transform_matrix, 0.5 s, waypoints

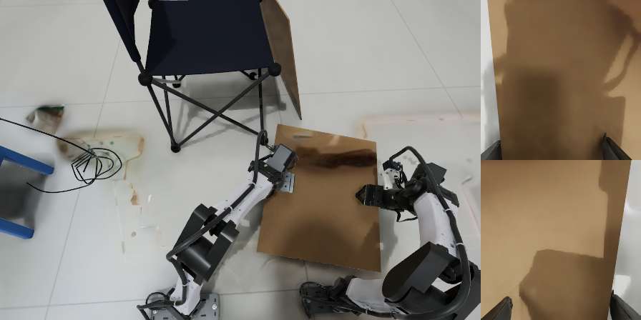R 285 -380 93, 37 13 -92, -17 -96 -21, 76. L 368 -91 62, 27 -31 -91, -27 -93 24, 76. Camera 50 59 854, 46 -3 -89, -6 -100 0
right matrix: 0.912 -0.167 0.374 0.285 -0.231 -0.964 0.133 -0.380 0.338 -0.208 -0.918 0.093; gripper: 0.076
left matrix: 0.923 -0.274 0.271 0.368 -0.185 -0.932 -0.312 -0.091 0.338 0.238 -0.911 0.062; gripper: 0.076

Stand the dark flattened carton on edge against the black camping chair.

right matrix: 0.829 -0.024 0.558 0.283 -0.198 -0.947 0.253 -0.333 0.522 -0.321 -0.790 0.150; gripper: 0.075
left matrix: 0.842 -0.381 0.381 0.339 -0.198 -0.876 -0.440 -0.106 0.502 0.295 -0.813 0.139; gripper: 0.075
